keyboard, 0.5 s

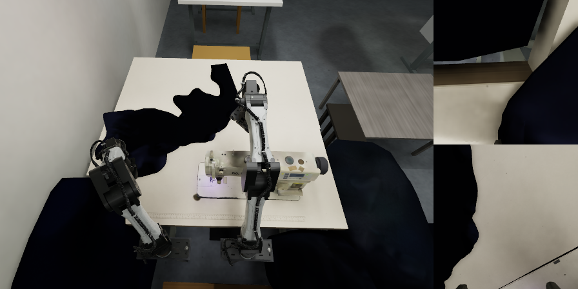R 119 733 560, -5 93 36, 76 28 -59, 55. L -381 939 396, -1 100 5, -22 -5 97, 9. Camera 953, 1 85 52, 100 -2 0

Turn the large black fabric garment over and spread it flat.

R> a15 f61 w2 k8 e11 j2 x4 L> a48 w16 e6 x9
